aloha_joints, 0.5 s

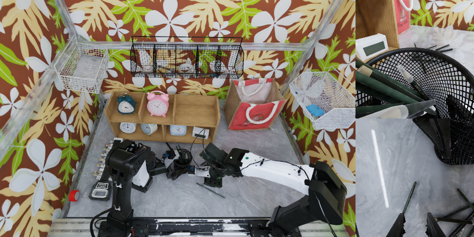R joints 53 88 59 -44 -5 -31, 185 -36 78, 9 28 -96, 99 -11 7, 30. L joints -20 117 20 81 48 12, 282 66 47, 34 -92 -19, -94 -35 1, 83. Camera -124 97 872, 64 -1 -77, 0 -100 1
[-0.357, 2.049, 0.347, 1.414, 0.834, 0.212, 0.89, 0.918, 1.541, 1.030, -0.764, -0.084, -0.538, 0.32]

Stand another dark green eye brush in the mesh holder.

[-0.357, 2.049, 0.347, 1.414, 0.833, 0.212, 0.83, 0.971, 1.690, 1.167, -0.991, -0.003, -0.598, 0.32]
